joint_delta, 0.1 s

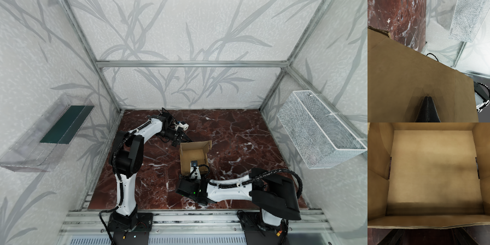R joints 74 107 53 -17 40 62, 205 3 21, 68 4 -74, 7 -100 1, 56. L joints -18 121 92 -59 77 -9, 333 23 172, -30 -93 -23, 5 -26 96, 0. Camera -49 60 798, 64 0 -77, -1 -100 0

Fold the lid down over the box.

R494501492509483494501 L483462437570433437500
